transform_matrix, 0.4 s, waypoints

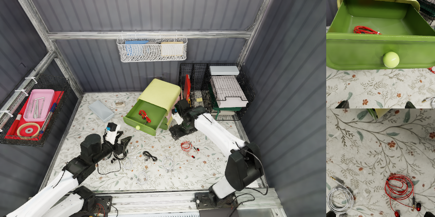R 297 -153 150, 21 14 -97, 43 -90 -4, 90. L 264 132 200, 74 -57 -35, -58 -81 10, 54. Camera -115 -48 877, 63 -2 -78, -3 -100 0
right matrix: 0.879 0.427 0.213 0.297 0.404 -0.903 0.144 -0.153 0.254 -0.040 -0.966 0.150; gripper: 0.090
left matrix: 0.343 -0.577 0.741 0.264 -0.126 -0.810 -0.572 0.132 0.931 0.103 -0.351 0.200; gripper: 0.054

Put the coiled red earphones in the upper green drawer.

right matrix: 0.851 0.501 0.154 0.283 0.493 -0.865 0.093 -0.195 0.180 -0.003 -0.984 0.080
left matrix: 0.345 -0.577 0.740 0.264 -0.127 -0.810 -0.572 0.132 0.930 0.103 -0.352 0.200
